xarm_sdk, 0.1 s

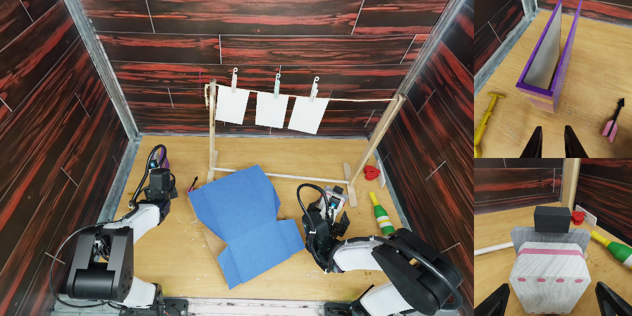R 318 -264 98, 83 -49 -25, -50 -87 3, 91. L 393 350 105, 72 31 -62, 38 -93 -2, 24. Camera -101 53 893, 63 2 -78, 3 -100 0
right.set_servo_cartesian([317.6, -263.5, 98.4, 172.4, -75.2, -22.5])
right.set_gripper_position(843)
left.set_servo_cartesian([392.6, 350.0, 104.9, -178.0, -51.8, 20.4])
left.set_gripper_position(228)

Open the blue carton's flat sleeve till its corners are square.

right.set_servo_cartesian([281.6, -253.8, 106.5, 160.7, -73.4, -10.5])
right.set_gripper_position(846)
left.set_servo_cartesian([385.6, 325.6, 94.4, -182.4, -34.9, 23.6])
left.set_gripper_position(5)
